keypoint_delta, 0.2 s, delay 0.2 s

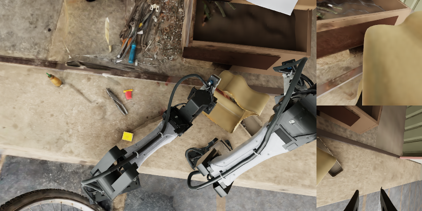R 406 575 190, 56 70 43, 77 -63 2, 30. L 207 767 287, 62 44 65, 76 -11 -64, 4. Camera 972, 0 96 28, 100 0 0

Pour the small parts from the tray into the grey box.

R500500500503497500496503500 L439447493406567514404567491
